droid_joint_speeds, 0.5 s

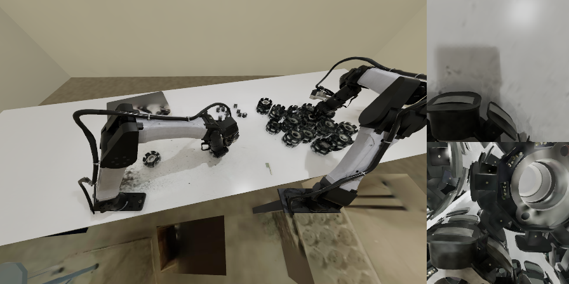R joints -24 130 114 -68 -6 -45, 435 -575 83, 16 6 -99, 36 -93 0, 34. L joints -62 130 100 -48 0 -3, 229 -25 22, 11 -19 -98, -85 -52 0, 35. Camera -61 1 573, 54 1 -84, 0 -100 -1

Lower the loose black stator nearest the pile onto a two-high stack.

[0.00, 0.01, 0.02, -0.01, 0.00, 0.00, 1.00, 0.00, 0.00, 0.00, 0.00, 0.00, 0.00, 1.00]
